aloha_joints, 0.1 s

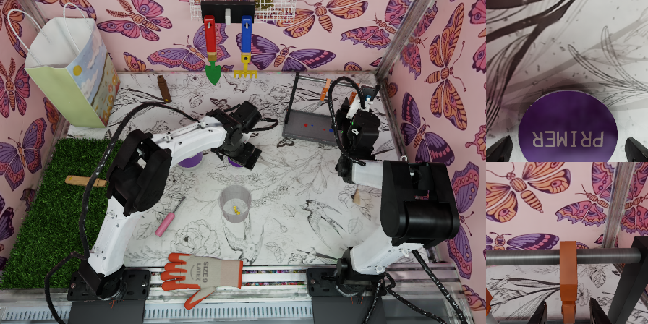R joints -2 97 37 52 11 1, 462 -356 180, 97 -22 -13, -22 -97 -1, 34. L joints -43 132 103 -47 -3 -12, 371 -27 25, 21 -13 -97, -50 -87 1, 92. Camera -93 -21 849, 47 -2 -88, -2 -100 2
[-0.751, 2.309, 1.797, -0.822, -0.045, -0.210, 0.99, -0.034, 1.690, 0.648, 0.912, 0.184, 0.013, 0.37]

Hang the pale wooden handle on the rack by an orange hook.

[-0.751, 2.309, 1.797, -0.822, -0.045, -0.210, 1.00, -0.045, 1.732, 0.684, 0.920, 0.160, 0.006, 0.37]
